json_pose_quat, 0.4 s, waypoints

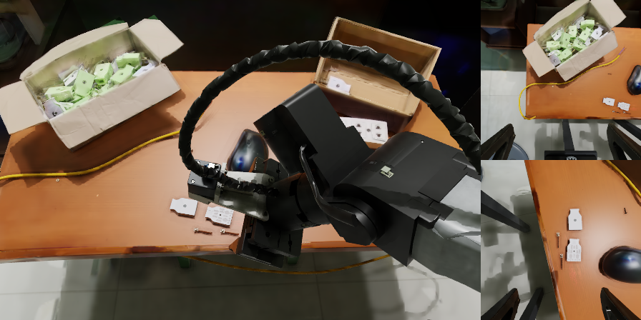R 192 -13 112, 13 49 -86, 97 -23 2, 80. L 274 277 302, 45 0 -89, 2 -100 1, 93. Camera 54 5 553, 45 -3 -89, -3 -100 2
{"right": {"position": [0.192, -0.013, 0.112], "rotation": [0.159, -0.755, -0.600, -0.212], "gripper": 0.080}, "left": {"position": [0.274, 0.277, 0.302], "rotation": [0.004, 0.973, 0.011, 0.230], "gripper": 0.093}}

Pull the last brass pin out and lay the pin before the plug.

{"right": {"position": [0.187, -0.019, 0.115], "rotation": [0.158, -0.757, -0.601, -0.200], "gripper": 0.093}, "left": {"position": [0.274, 0.277, 0.303]}}
